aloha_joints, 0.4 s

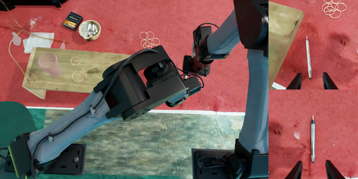R joints 6 147 64 2 2 11, 363 -216 91, 15 -2 -99, -10 -99 0, 43. L joints -60 157 87 -19 -38 -77, 295 -51 109, 55 29 -78, 32 -94 -12, 38. Camera 35 1 848, 29 3 -96, 4 -100 -2
[-1.052, 2.739, 1.521, -0.325, -0.664, -1.344, 0.42, 0.100, 2.558, 1.110, 0.041, 0.037, 0.187, 0.47]

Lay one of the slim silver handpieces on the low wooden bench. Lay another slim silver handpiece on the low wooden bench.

[-1.047, 2.908, 1.629, -0.347, -0.762, -1.478, 0.42, 0.100, 2.558, 1.110, 0.041, 0.037, 0.187, 0.46]
